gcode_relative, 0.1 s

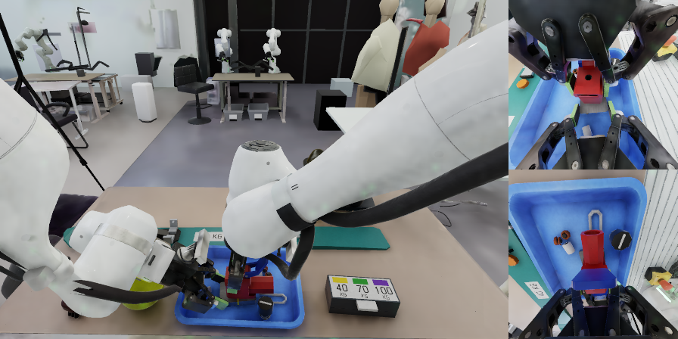R 354 52 60, 0 17 -99, -100 4 0, 45. L 351 78 19, 8 -78 -63, -99 -10 0, 59. Camera -99 1 590, 88 1 -47, 1 -100 0

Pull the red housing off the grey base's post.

T1 G91 G1 X0.2 Y0.8 Z9.9 A0.0 B0.0 C0.0 S4.6
T2 G91 G1 X0.0 Y0.0 Z0.0 A0.0 B0.0 C0.0 S18.8
